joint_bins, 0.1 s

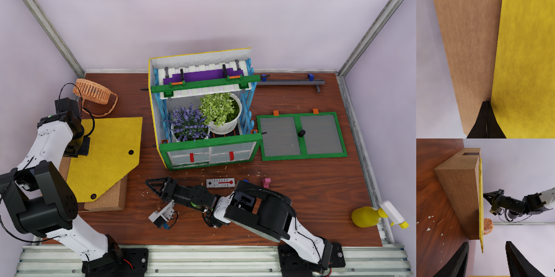R joints 64 132 54 79 -6 -90, 218 198 86, 33 94 1, 0 -1 100, 51. L joints 17 106 77 -52 -28 15, 335 484 81, -1 48 -87, 5 -87 -48, 0. Camera 9 11 875, 42 0 -91, -2 -100 -1

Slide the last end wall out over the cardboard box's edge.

128 128 128 128 128 128 144 126 127 127 128 128 127 0
